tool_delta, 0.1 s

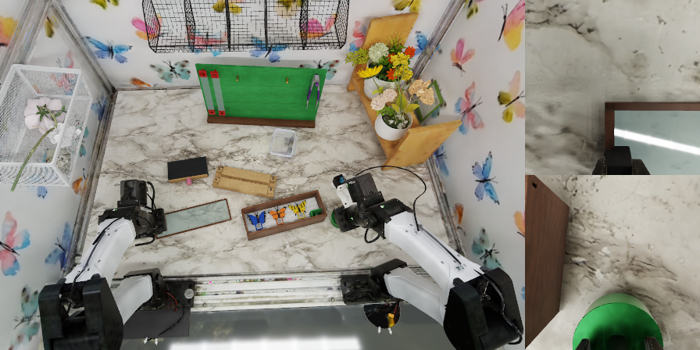R 236 860 305, -14 94 32, 93 1 37, 37. L -324 879 279, -7 97 25, 97 0 25, 16. Camera 901, 0 89 45, 100 0 0

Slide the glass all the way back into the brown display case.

R503500485499499501501 L503500489500500500487
